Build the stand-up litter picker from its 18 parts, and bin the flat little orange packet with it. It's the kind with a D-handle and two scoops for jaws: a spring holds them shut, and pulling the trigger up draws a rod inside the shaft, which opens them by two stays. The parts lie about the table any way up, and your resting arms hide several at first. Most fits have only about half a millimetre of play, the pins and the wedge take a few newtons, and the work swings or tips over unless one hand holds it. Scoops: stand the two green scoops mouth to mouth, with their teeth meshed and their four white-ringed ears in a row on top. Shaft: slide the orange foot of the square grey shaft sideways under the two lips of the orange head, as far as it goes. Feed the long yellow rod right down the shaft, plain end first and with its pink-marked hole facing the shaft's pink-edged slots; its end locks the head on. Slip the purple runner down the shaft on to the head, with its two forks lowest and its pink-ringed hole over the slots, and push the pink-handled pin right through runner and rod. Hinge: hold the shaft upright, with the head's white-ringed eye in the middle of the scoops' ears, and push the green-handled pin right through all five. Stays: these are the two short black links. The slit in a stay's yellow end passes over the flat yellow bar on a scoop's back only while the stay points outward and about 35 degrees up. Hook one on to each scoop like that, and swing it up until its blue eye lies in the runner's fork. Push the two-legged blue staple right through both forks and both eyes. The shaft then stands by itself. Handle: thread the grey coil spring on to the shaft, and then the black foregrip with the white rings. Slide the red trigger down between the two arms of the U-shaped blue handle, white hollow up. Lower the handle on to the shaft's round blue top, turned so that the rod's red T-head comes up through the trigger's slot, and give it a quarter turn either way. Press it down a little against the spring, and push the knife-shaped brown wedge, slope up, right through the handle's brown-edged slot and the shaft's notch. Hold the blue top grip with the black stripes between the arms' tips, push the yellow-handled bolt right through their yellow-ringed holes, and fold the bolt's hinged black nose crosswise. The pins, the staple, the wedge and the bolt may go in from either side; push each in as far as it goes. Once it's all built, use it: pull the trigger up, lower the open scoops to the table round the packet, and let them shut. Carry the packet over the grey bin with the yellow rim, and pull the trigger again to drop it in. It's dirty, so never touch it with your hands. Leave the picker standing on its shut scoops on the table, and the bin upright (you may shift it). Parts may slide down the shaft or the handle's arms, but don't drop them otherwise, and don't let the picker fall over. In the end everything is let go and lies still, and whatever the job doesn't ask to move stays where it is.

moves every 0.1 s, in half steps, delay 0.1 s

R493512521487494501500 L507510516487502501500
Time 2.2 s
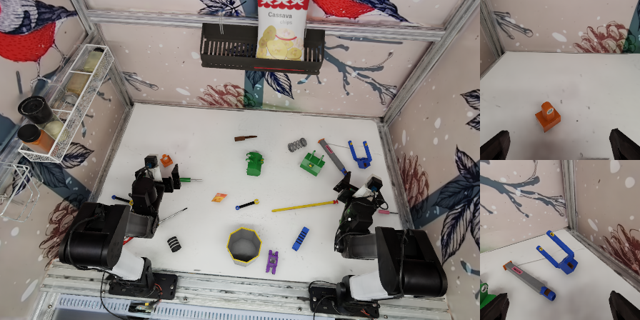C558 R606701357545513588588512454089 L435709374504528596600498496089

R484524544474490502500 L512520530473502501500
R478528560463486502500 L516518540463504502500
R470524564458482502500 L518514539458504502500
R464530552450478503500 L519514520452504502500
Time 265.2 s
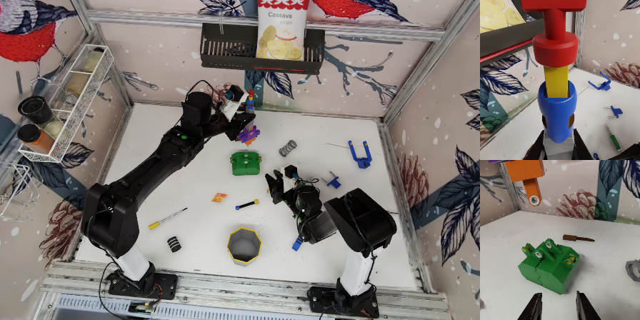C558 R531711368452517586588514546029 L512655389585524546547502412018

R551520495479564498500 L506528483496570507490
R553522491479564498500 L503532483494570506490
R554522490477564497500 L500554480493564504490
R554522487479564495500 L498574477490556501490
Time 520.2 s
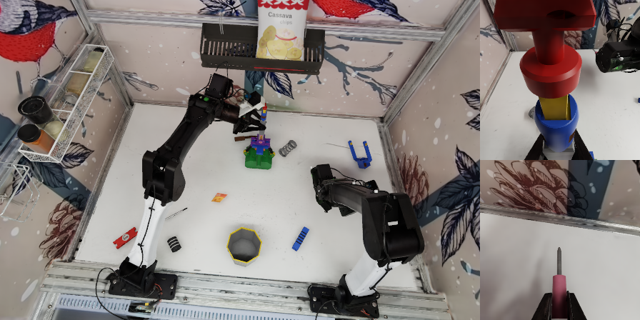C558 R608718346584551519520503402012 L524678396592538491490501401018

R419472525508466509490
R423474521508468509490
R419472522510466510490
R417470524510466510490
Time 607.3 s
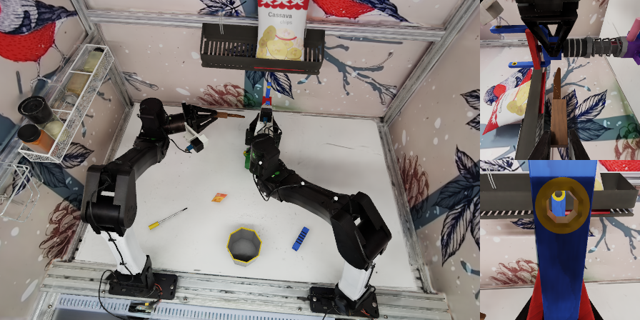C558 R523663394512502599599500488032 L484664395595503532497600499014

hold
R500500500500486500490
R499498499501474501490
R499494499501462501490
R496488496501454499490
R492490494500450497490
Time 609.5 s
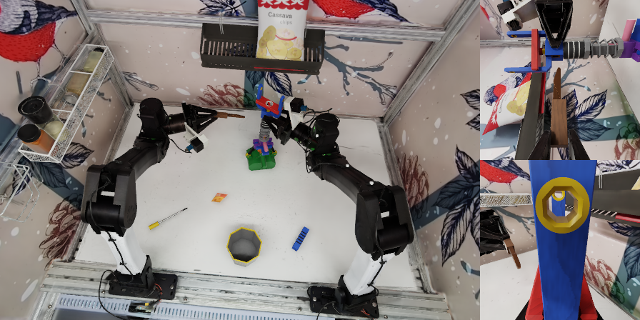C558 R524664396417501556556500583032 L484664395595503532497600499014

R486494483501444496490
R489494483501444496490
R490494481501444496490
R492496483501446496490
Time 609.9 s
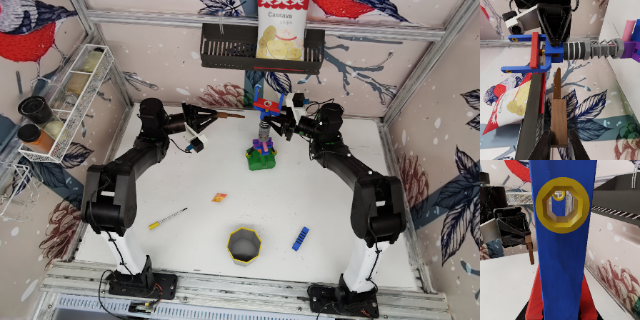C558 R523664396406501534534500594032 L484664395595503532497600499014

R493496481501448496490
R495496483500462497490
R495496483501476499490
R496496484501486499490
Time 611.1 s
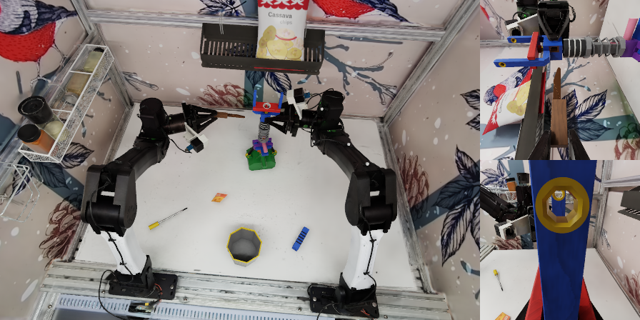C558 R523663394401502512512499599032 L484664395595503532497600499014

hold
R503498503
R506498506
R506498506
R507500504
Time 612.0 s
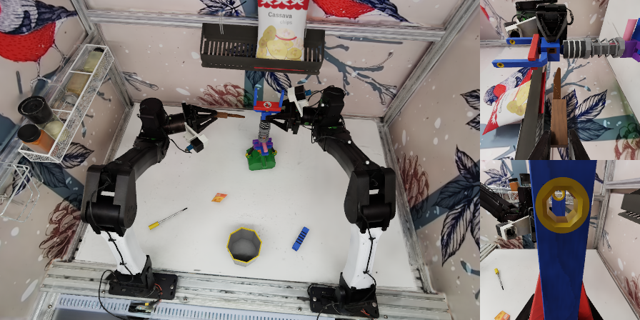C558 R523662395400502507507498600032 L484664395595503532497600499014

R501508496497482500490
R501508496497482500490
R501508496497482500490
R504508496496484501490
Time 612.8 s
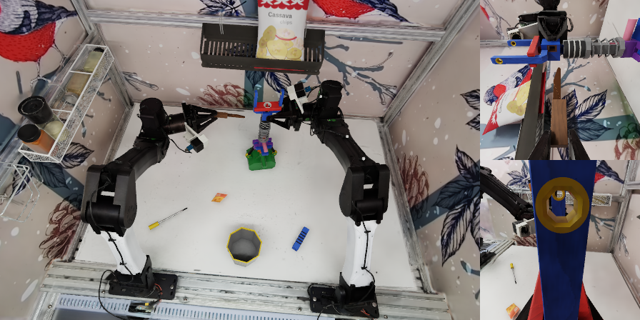C558 R523662394400502494494498600032 L484664395595503532497600499014

R501508501
R501508501
R501506501
hold
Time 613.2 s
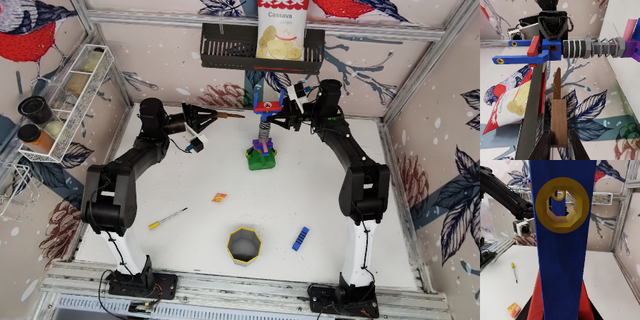C558 R523663394400502493493500600032 L484664395595503532497600499014

hold
hold
hold
hold
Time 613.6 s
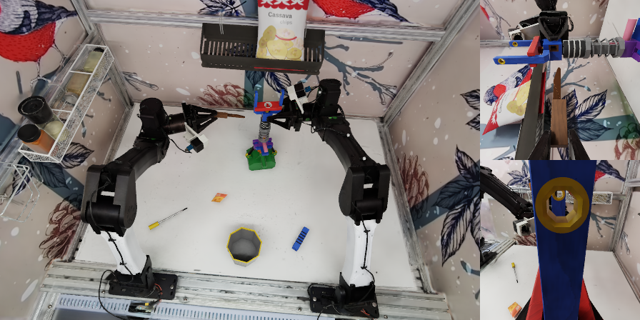C558 R523663394400502493493499600032 L484664395595503532497600499014

hold
hold
hold
hold
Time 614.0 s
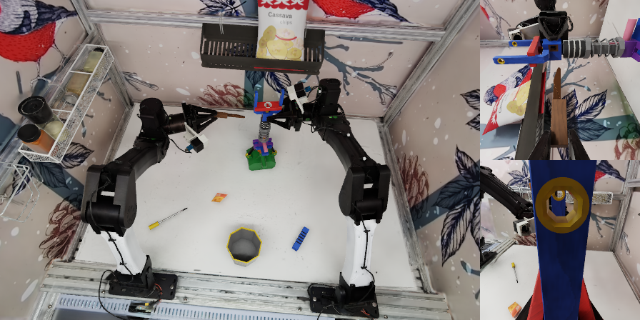C558 R523663394400502493493499600032 L484664395595503532497600499014

hold
hold
R500504500 L514500495500494500490
R500508500 L527500491500490500490
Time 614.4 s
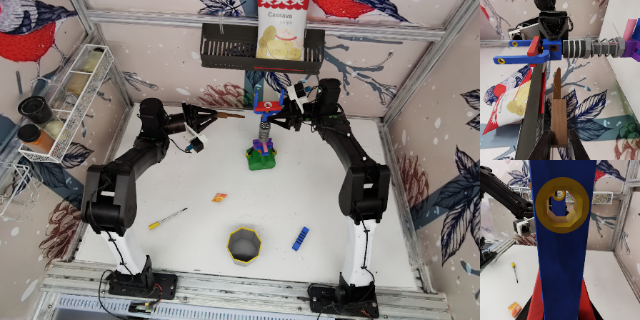C558 R523663394400502493493499600032 L484664395595503532497600499014

R500512500 L537500484499486499490
R500516500 L543486481501484499490
R500516500 L533470482507486499490
R500518500 L524460485510486499490
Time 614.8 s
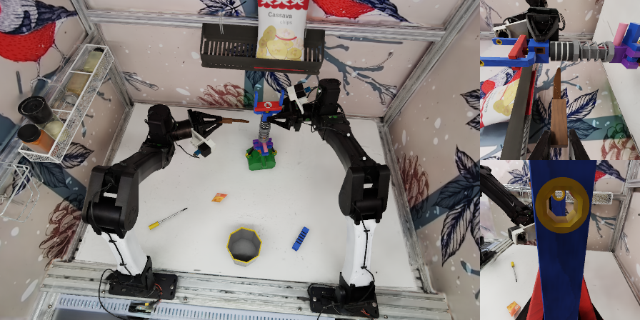C558 R523663394400502493493498600032 L489669394592506538496600494014

R500520500 L519462488509486497490
R500522500 L520470486507486499490
R500520500 L520472486506490497490
R500520500 L519470488506492497490
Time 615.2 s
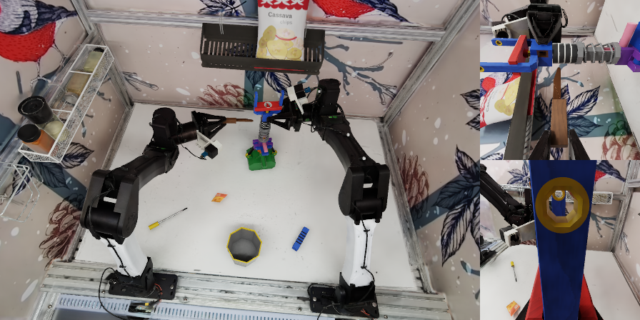C558 R523664394400502493493498600032 L492668393590506544496600494014

R500518500 L519468488507492496490
R500520500 L520468483507492496490
R500520500 L522466482507492496490
R500518500 L516464485507494496490
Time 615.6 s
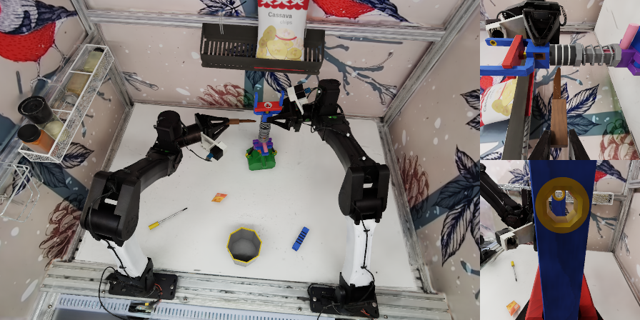C558 R523664394400502492492497600032 L494669392588507547496600493014

R500516503494502500490 L509462489507496496490
R499512504496504499490 L504464490507498496490
R500508503 L503466489507498496490
R500508503494502500490 L504466487507500496490
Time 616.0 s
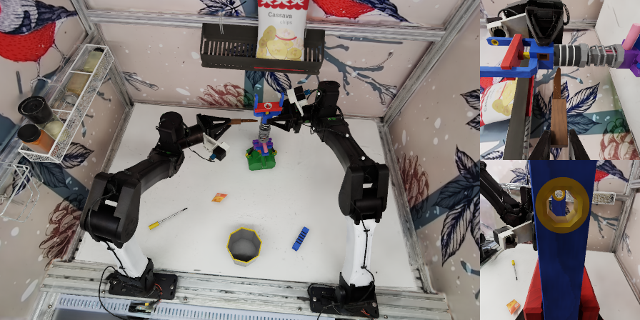C558 R523665394400502492492496600032 L494669392587507549496600494014

R500508503494502500490 L504466487507500496490
R500506503494502500490 L506468489507502496490
R500506503 L506480492
R500506503 L503492497
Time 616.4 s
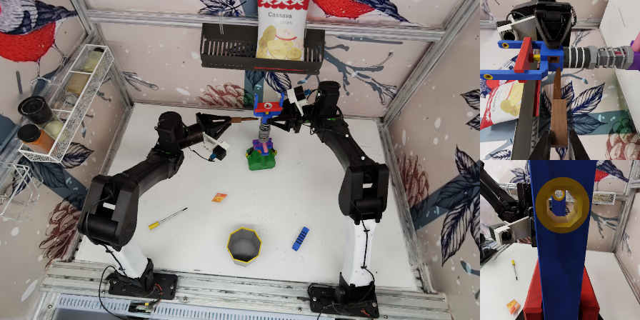C558 R523665394400502492492497600032 L495664391587504549497600497014

R500506503
R500506503
R499506501
R501506501
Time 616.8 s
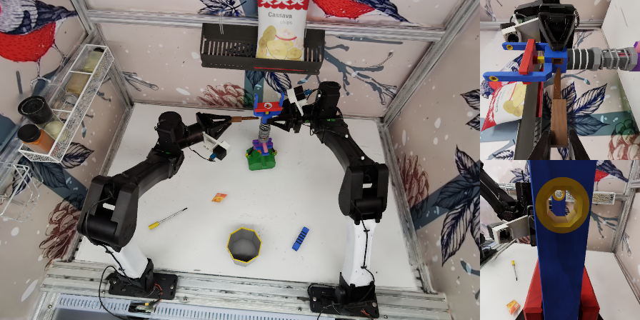C558 R523665394400502492492497600032 L495664391587504549498600497014

R500508500
R499506501
R500508503
R500506503
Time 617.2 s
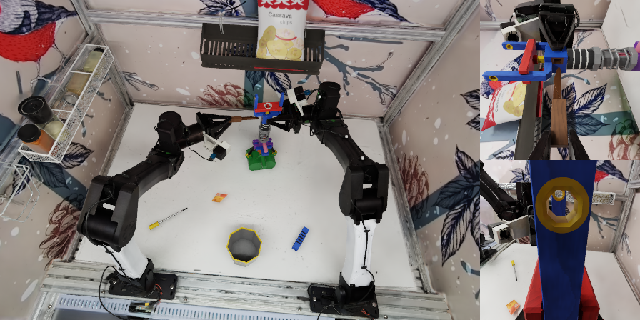C558 R523665394400502492492497600032 L495664391587504549498600497014

R500506503
R500506503
R500506503
R500506500 L504502496504500499490
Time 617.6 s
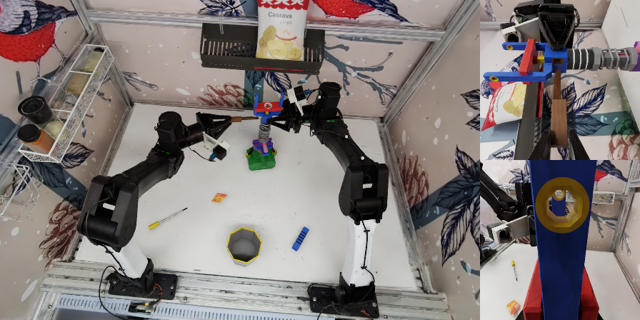C558 R523665394400502492492498600032 L495664391587504549498600497014

R500506500 L506502492507500496490
R500506500 L509502492506500497490
R500506500 L510504493
R500506500 L508502500
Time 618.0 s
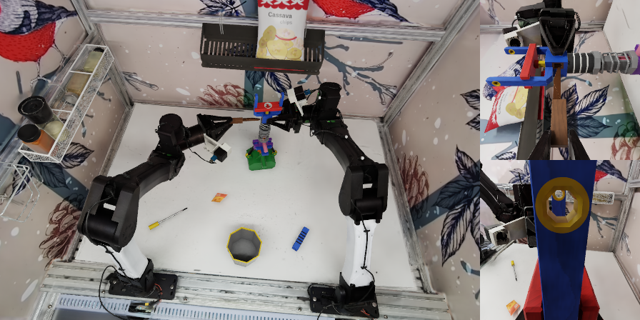C558 R523665394400502492492497600032 L496664389588501548499600500014

R500506500 L507502502
R500506500 L503504503
R500506500 L501504504
R500506500 L500504503
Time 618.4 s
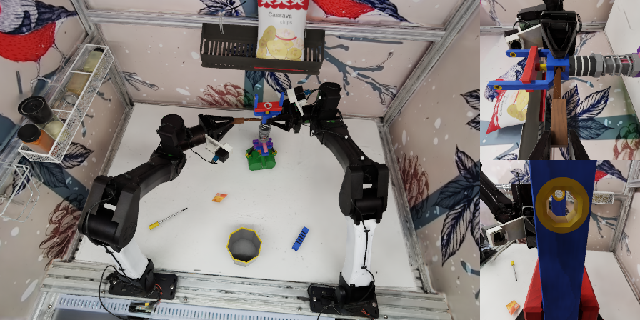C558 R523665394400502493493497600032 L497664389588501548499600500014

R500506500 L500506503
R500506500 L500504503
R500506500 L500504503
R500506500 L501506501
R500506500 L501506501
R500506500 L501508501
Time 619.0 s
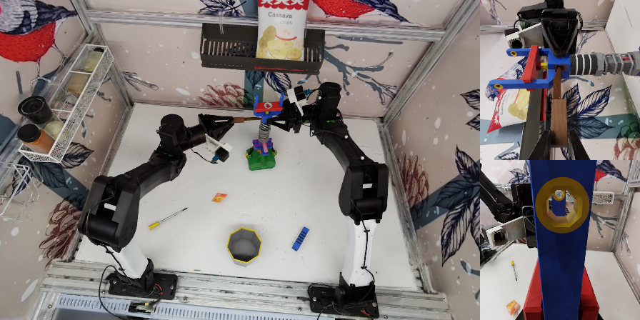C558 R523665394400502493493497600032 L497663389587501549499600501014

R500506500 L501508501
R500506500 L501508501
R500506500 L500508500
R500506500 L500508500
R500506500 L500506500
R500506500
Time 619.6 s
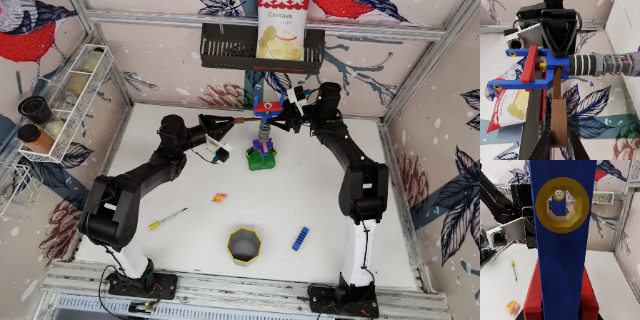C558 R523665394400502493493497600032 L497664389587501549499600500014

R500506500
R500506500
R500506500
R500506500 L503498503
R500506500 L506498503
R500506500 L507498504
R500506500 L510494504
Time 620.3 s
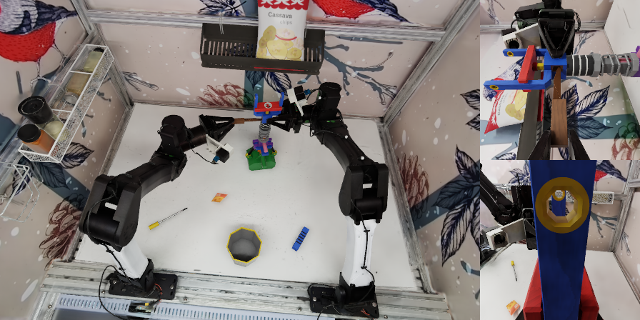C558 R523665394400502493493498600032 L498665389587501549499600499014

R500506500 L513492504
R500506500 L515492505
R499506499 L520492506
R496506499 L524492505
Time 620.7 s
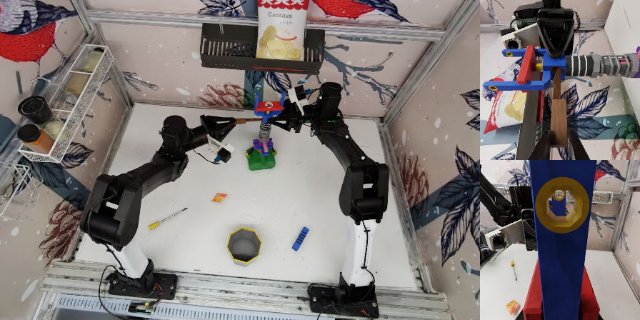C558 R524665395400502494493498600032 L498665390587501549499600500014

R496506499 L523492503
R497506497 L516494502
R499506499 L508496503
R497506500 L506496503
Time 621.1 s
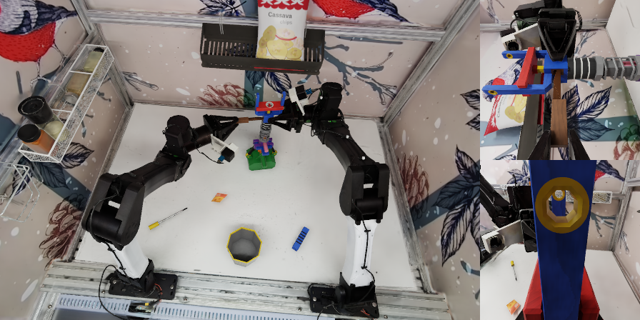C558 R525665395400502494494498600032 L500665390587500550499600500014

R496506499 L506496503
R496506499 L506496503
R497506500 L506496503
R497506500 L503496500
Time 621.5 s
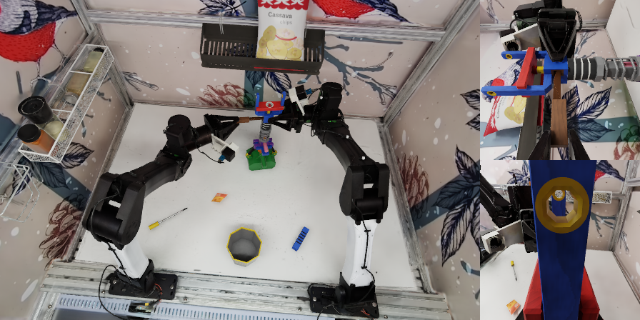C558 R525665395400502494494498600032 L501665390587501550499600500014

R497506500 L500496500
R497506500
R499506499
R497506500
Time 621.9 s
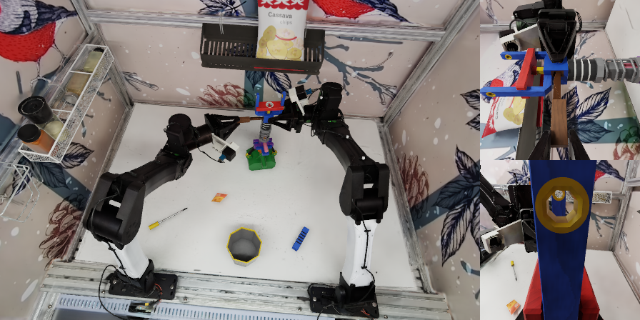C558 R525665395400502494494498600032 L501664390587501549499600499014

R496506499
R496506499
R497506500
R497506500
R496506499 L504496499501502499490
R493506498 L510496499
R493506498 L514496500
R492506497 L518496502501504499490
R490506498 L520498500
R489506497 L523500500
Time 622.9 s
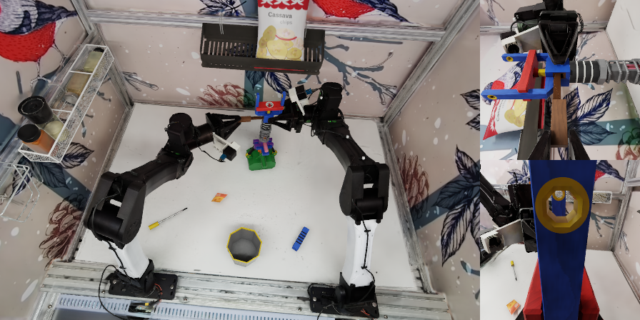C558 R525665395400502494494499600032 L503664391588501548499600500014

R486506497 L524500499
R486506497 L524500499
R484506498 L524500499
R483506497 L525498501
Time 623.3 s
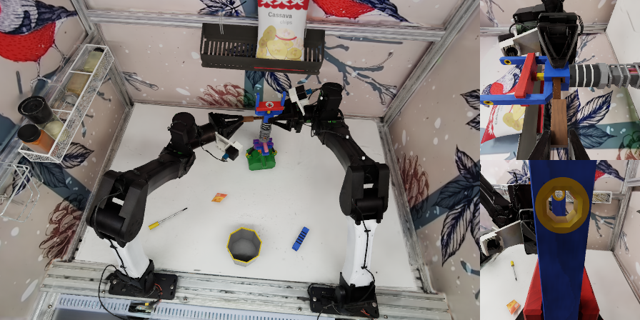C558 R525665395400502494494498600032 L505664391588501548499600500014

R483506497 L521498499
R483506497 L516496499
R483506497 L510496499
R487506498 L507496499
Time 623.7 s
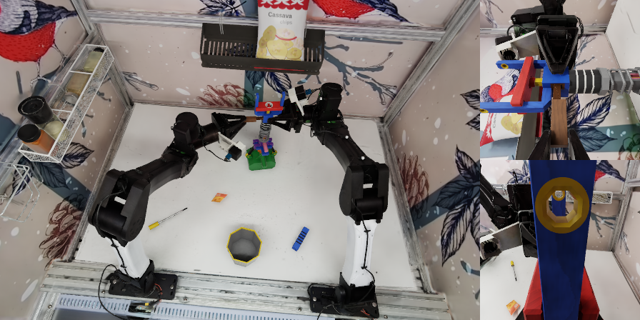C558 R524665394400502493493498600032 L507664391588501547499600500014

R492506500 L507496499
R492506500 L507496499
R492506500 L506496500
R492506500 L503496500
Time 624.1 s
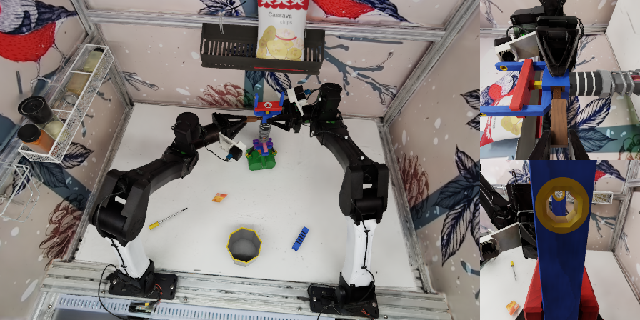C558 R524665394400502493493498600032 L507664391588501548499600500014

R492506500 L501496499
R492506500
R492506500
R492506500
R492506500
R492506500
R492506500
R492506500
R489506500 L506496500
R487506498 L511496500
R486506500 L516496499
R484506498 L517496500
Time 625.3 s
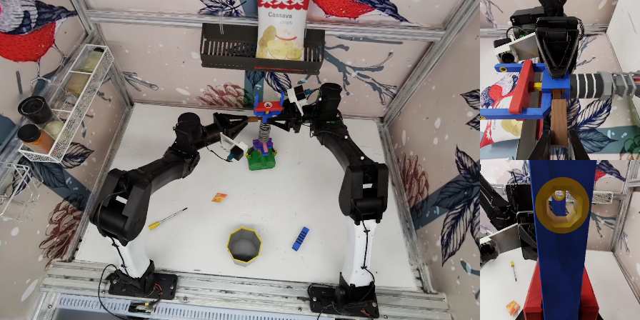C558 R524665394400502493493498600032 L508664391588501548499600500014

R483506500 L520496500
R482506498 L520496500
R480506500 L520496500
R480506500 L520496500
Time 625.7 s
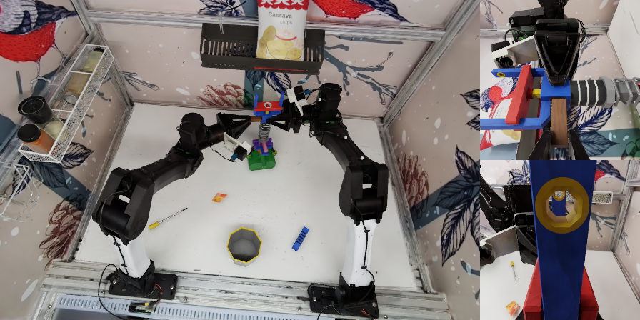C558 R523665394400502493493498600032 L511664391588500548499600500014

R480506500 L514496500
R480506497 L513496499
R479506495 L511496497
R479506495 L513496496
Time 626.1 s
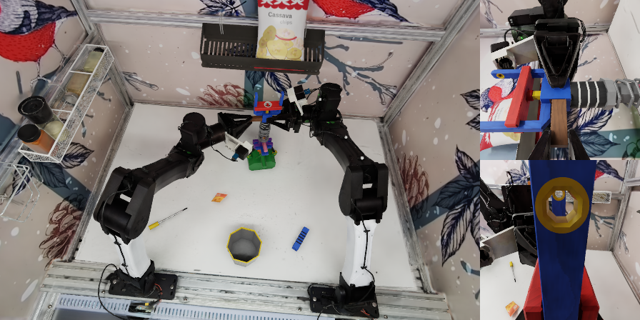C558 R523665395400502494494499600032 L511664392588500548499600501014

R479506495 L513496496
R479506495 L511496497
R477506494 L509496497
R476506495 L507496496
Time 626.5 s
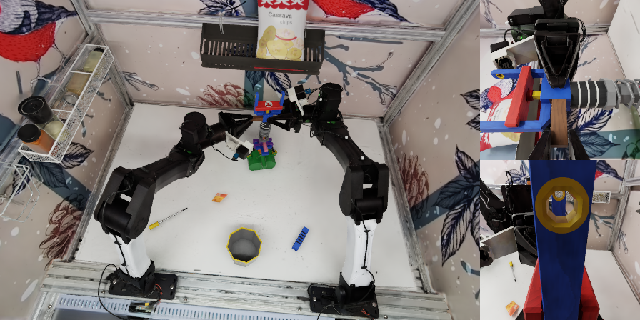C558 R524665395400502495495499600032 L512664392588501548499600500014

R475508494 L507496496
R475506494 L504496496
R472506494 L504496496
R472506494 L503498497
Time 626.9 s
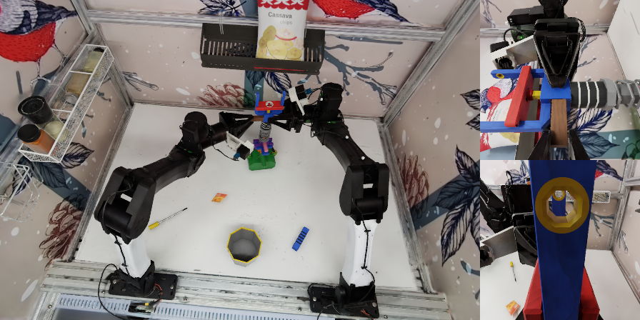C558 R525665395400502495495499600032 L512664392587501549499600500014

R472508494 L503498497
R472506494 L503496497
R472506494 L503498497
R472506494 L503498497
R472506494 L503496497
R472506494 L501498496
R472506494 L501498496
R472506494
R472506494 L500498497
R477504494 L501498499
R482502495 L500500500500500500490
R482502495
R487500496 L500500500500500500514
R493498496 L500500500500500500512
R494498497 L500500500500500500510
R500496497 L478512515496494501500
